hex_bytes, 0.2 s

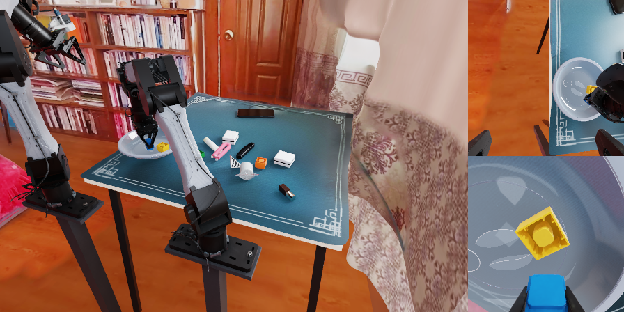R -294 466 814, 0 100 0, 50 0 -87, 31. L -509 212 874, 35 82 45, 92 -21 -33, 95. Camera 515, 0 54 84, 100 0 0

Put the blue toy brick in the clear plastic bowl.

8098158768018007F1FFF800800800800800800000
